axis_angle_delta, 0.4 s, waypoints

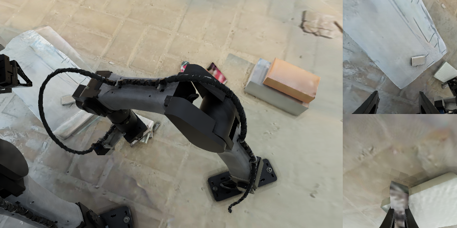R 217 40 39, -17 -18 -97, 90 37 -23, 15. L 377 288 204, 14 -21 -97, -12 -97 19, 55. Camera -2 15 697, 36 -13 -92, -31 -95 2

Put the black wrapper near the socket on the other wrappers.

right position: 0.3 -0.2 3.0; rotation: 0.15 -0.15 -0.98 5.0; gripper: 0.0
left position: 0.0 0.0 0.0; rotation: 0.46 -0.67 -0.58 0.4; gripper: 5.5
